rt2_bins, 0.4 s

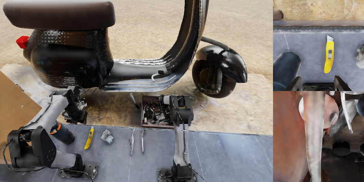R 368 -294 81, -19 -39 -90, 98 -1 -20, 14. L 227 300 289, -5 -1 -100, 0 -100 1, 52. Camera -87 -55 974, 65 4 -76, 6 -100 0

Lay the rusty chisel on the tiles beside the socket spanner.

0 128 127 130 127 128 128 255 128 128 128 128 128 128 111
